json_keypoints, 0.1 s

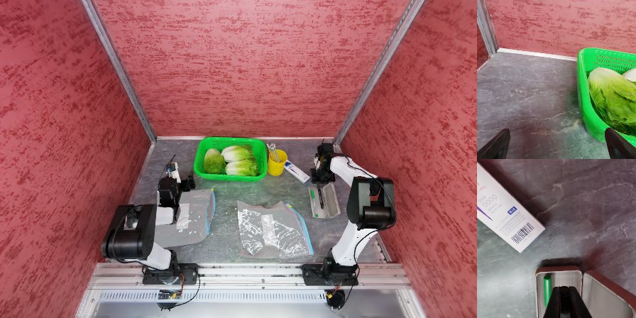R 393 -346 75, 23 -14 -96, -7 -99 13, 10. L 393 316 124, 95 2 -30, 6 -99 12, 93. Camera -120 49 882, 63 0 -78, 0 -100 1
{"right": {"points": [365.6, -328.9, 190.9, 394.2, -331.5, 73.5, 392.2, -361.1, 77.4]}, "left": {"points": [278.8, 313.0, 159.9, 396.7, 259.7, 130.7, 389.9, 371.9, 117.5]}}

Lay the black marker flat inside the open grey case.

{"right": {"points": [367.9, -330.3, 178.5, 394.5, -343.7, 61.8, 392.5, -363.3, 65.3]}, "left": {"points": [278.9, 313.0, 160.1, 396.8, 259.7, 130.9, 390.0, 371.9, 117.8]}}
